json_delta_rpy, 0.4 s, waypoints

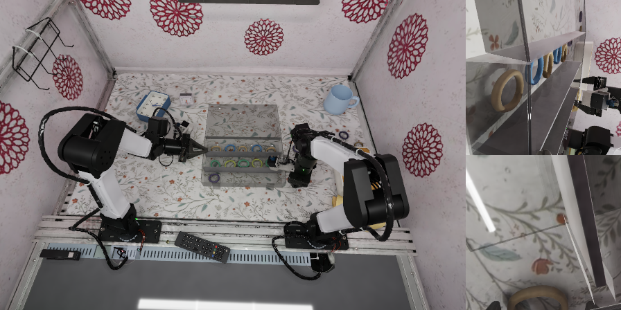R 201 -258 21, 0 0 -100, 96 -30 0, 53. L 292 81 54, 11 -94 -33, 3 -33 94, 0. Camera -178 -43 831, 50 2 -86, 3 -100 0

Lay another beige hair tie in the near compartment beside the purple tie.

{"right": {"position": {"x": -1.2, "y": -0.7, "z": 2.6}, "rotation": {"roll": -0.4, "pitch": 0.0, "yaw": 0.2}, "grip": 0.30}, "left": {"position": {"x": -1.7, "y": 2.2, "z": -8.4}, "rotation": {"roll": 1.6, "pitch": 0.9, "yaw": 0.6}}}
